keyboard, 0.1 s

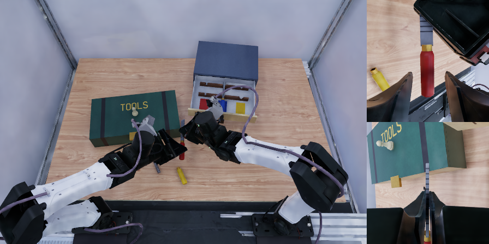R -10 836 476, -46 52 72, 73 68 -2, 4. L -28 827 391, 61 50 62, 64 -77 -1, 43. Camera 974, -1 85 52, 100 1 0

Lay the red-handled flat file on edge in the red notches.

R> x4 L> a6 r6 s4
